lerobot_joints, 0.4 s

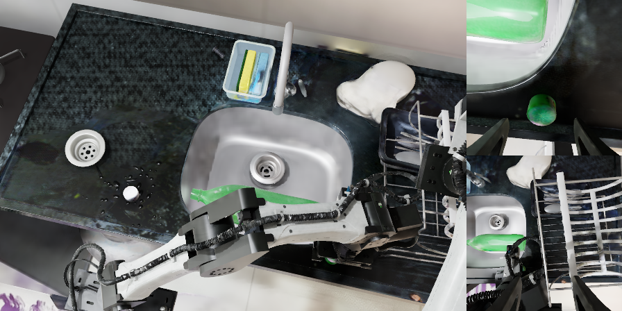R joints -13 76 98 -85 -6 -11, 269 -274 316, 46 0 -89, -1 -100 0, 52. L joints -66 134 110 -69 0 -70, 178 -172 34, -2 4 -100, 7 -100 -4, 67. Camera -94 -20 1029, 40 9 -91, 22 -98 0
{"right_j1.pos": -13.0, "right_j2.pos": 76.0, "right_j3.pos": 97.7, "right_j4.pos": -84.6, "right_j5.pos": -5.8, "right_j6.pos": -11.0, "right_grip.pos": 55, "left_j1.pos": -66.0, "left_j2.pos": 133.7, "left_j3.pos": 109.7, "left_j4.pos": -68.6, "left_j5.pos": -0.1, "left_j6.pos": -70.1, "left_grip.pos": 71}

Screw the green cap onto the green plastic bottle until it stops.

{"right_j1.pos": -13.0, "right_j2.pos": 76.0, "right_j3.pos": 97.7, "right_j4.pos": -84.6, "right_j5.pos": -5.8, "right_j6.pos": -11.0, "right_grip.pos": 55, "left_j1.pos": -59.9, "left_j2.pos": 128.7, "left_j3.pos": 110.6, "left_j4.pos": -76.2, "left_j5.pos": 3.0, "left_j6.pos": -50.2, "left_grip.pos": 72}
